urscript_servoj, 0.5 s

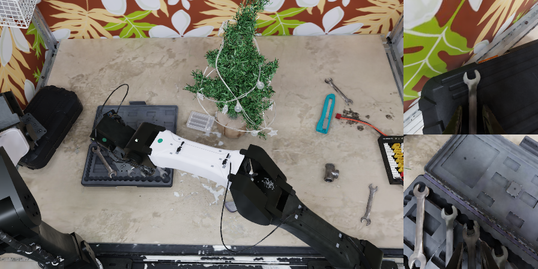R joints 65 150 138 -48 17 25, 303 236 47, 45 31 -83, 58 -82 1, 20. L joints 29 90 49 -8 -12 -17, 337 524 82, 46 49 -74, 74 -67 2, 21. Camera -119 1 853, 50 5 -86, 2 -100 -4
servoj([1.1374, 2.6196, 2.4044, -0.8297, 0.2959, 0.4335]) # right
rq_move(198) # right
servoj([0.5048, 1.5662, 0.8488, -0.1337, -0.2095, -0.2959]) # left
rq_move(195) # left

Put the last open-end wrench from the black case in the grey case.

servoj([1.1386, 2.6158, 2.3716, -0.8051, 0.3035, 0.4428]) # right
rq_move(155) # right
servoj([0.5026, 1.5728, 0.8471, -0.1915, -0.2092, -0.2984]) # left
rq_move(255) # left
